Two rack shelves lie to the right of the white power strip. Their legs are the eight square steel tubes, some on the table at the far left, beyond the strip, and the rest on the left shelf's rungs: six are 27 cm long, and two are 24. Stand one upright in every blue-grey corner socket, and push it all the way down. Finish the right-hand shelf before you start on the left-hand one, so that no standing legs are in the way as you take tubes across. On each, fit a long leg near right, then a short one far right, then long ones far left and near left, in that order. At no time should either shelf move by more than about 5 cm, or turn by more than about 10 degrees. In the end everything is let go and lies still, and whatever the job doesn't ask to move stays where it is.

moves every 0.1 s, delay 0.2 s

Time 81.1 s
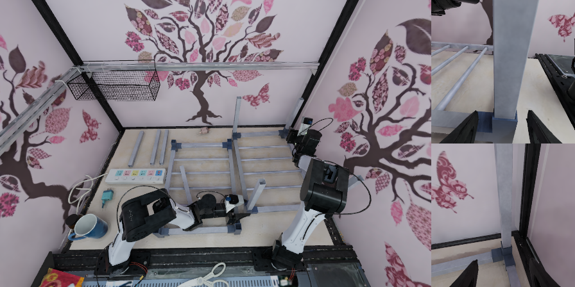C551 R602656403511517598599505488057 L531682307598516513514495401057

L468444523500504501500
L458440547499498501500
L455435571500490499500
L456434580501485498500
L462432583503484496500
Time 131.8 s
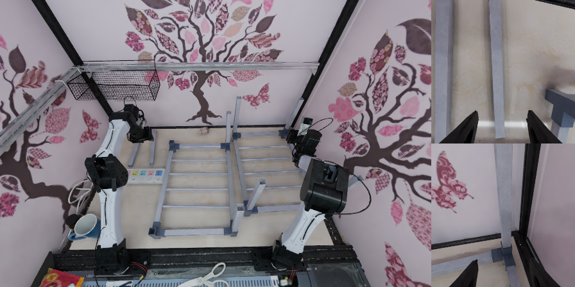C551 R602656403511517598599505488058 L400677398508594533598487514057

L502505499
L501498500
L500496501
L500496501
hold
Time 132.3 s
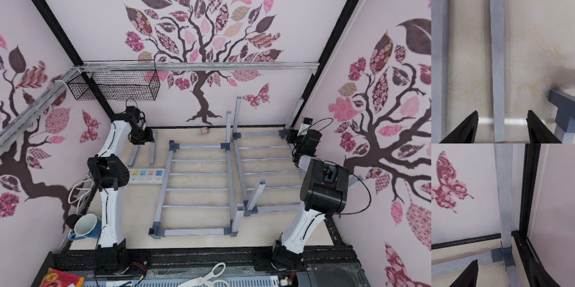C551 R602656403511517598599505488058 L400680398508595530598487516057

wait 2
L501505498498499505500
L503511496495499509500
L502522494492499511500
L500533492490499511500
L496541489488498508500
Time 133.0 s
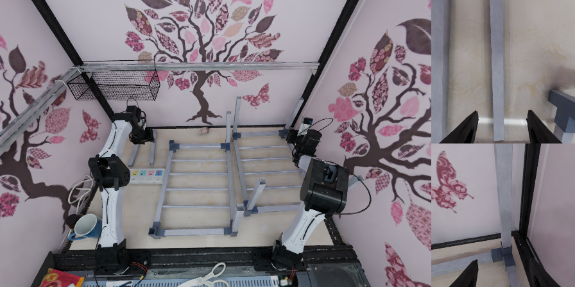C551 R602656403511517598599505488058 L402681398504596529598491516057

L492544489488498506500
L492542490489498504500
L492538490490498504500
L493525493493498503500
L493514495496499503500
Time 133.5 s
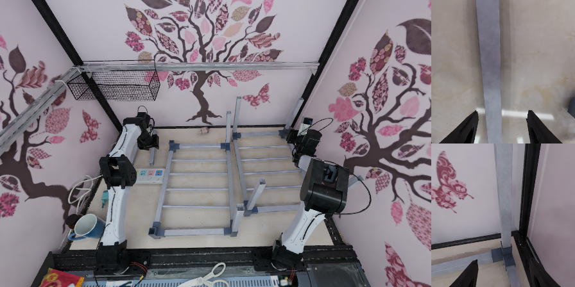C551 R602656403511517598599505488058 L403696395501599516599497516057

L494506496498499503500
L494503497498499503500
L494503497498499503500
L494501497499499503500
L494503496498499503500
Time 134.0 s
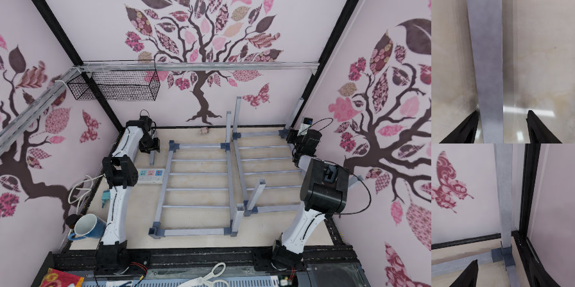C551 R602656403511517598599505488058 L403699395501599514599497516057

L494504495498499503500
L495500497499499503500
L496500498
L496499498
L497499498
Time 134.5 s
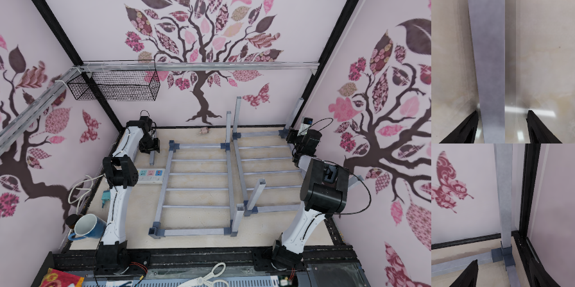C551 R602656403511517598599505488058 L403700394499599513599499517057

L499499498
L499499498
L499499499
L500499499
hold
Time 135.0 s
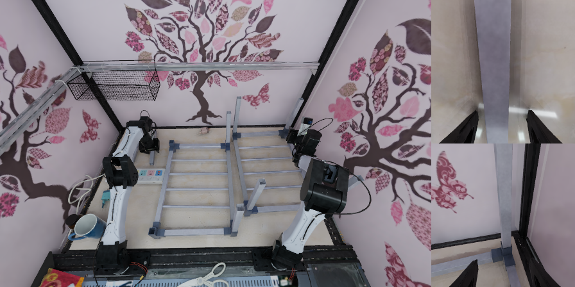C551 R602656403511517598599505488058 L402700394498599513599500517057

hold
L500499500500500500460
L500498500500500500460
L500499501500500500461
L500498502501500499480
